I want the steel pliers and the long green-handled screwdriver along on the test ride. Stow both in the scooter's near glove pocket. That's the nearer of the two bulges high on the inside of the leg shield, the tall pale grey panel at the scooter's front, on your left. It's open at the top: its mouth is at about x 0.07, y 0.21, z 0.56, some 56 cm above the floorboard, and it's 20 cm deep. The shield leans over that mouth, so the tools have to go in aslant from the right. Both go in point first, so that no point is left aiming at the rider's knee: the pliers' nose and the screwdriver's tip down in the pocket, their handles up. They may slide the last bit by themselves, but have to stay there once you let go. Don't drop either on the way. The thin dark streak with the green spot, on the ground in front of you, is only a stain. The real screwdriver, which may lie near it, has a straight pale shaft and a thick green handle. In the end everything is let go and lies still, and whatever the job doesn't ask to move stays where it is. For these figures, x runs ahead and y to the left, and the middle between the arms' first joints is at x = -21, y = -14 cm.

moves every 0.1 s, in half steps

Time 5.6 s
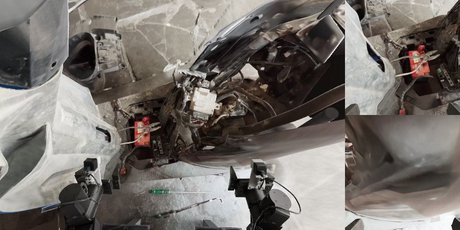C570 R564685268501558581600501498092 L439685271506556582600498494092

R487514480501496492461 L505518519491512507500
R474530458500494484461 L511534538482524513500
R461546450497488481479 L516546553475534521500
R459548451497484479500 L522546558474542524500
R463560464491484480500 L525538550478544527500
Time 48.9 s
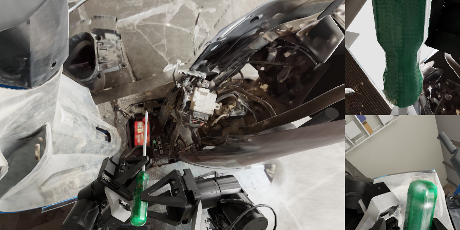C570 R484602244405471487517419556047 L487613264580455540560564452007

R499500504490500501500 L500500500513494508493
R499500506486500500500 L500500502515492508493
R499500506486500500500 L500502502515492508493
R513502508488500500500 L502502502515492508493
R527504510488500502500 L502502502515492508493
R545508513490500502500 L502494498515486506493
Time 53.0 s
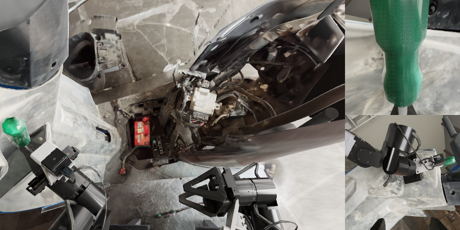C570 R504613248402480497516415551047 L426593273431461561551533579007

L491534531505500495494
L496534530504502499494
L498528528502504500494
L502522527502504502494
L502516525501506504494
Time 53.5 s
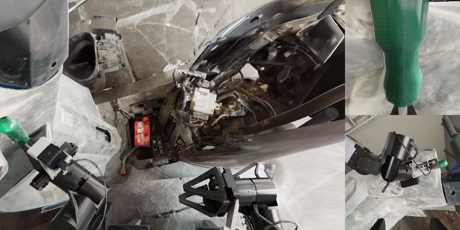C570 R504613248402480497516415551047 L422598274425465556549528583007

L504516525501506504494
L504518527501506506494
L502520527499504506494
L502518527499506506494
L505512523499506506494
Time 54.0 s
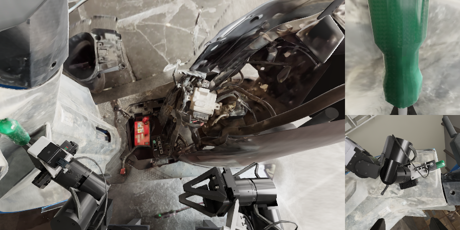C570 R504613248402480497516415551047 L421600275423466554548525584007

L505510523499506508494
L507508521497506508494
L507508521497506508494
L507508521497508508494
L507506521497508508494
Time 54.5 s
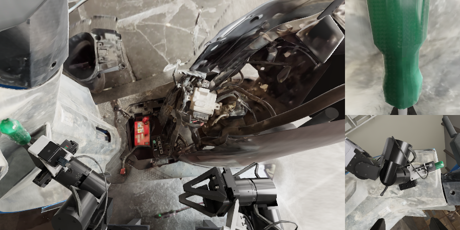C570 R504613248402480497516415551047 L421601275423466554548525584006

L510502518499508508494
L512496514499508508494
L511494510499506506494
L507492505499504504494
L506494503
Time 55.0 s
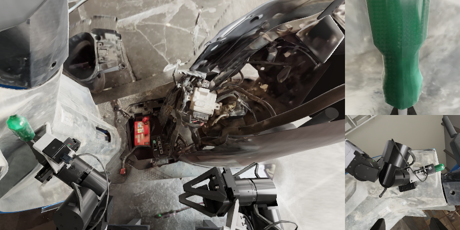C570 R504613248402480497516415551047 L421602277426464556549527583006

L504496501
L502496500
hold
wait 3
L499496496
L499498496
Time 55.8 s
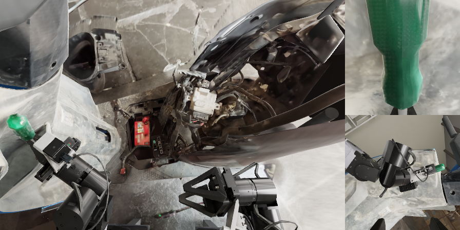C570 R504613248402480497516415551047 L422601277426464556549527582006

hold
hold
hold
L498500498500500500540
L498502498500500500540
L500502498500500500539
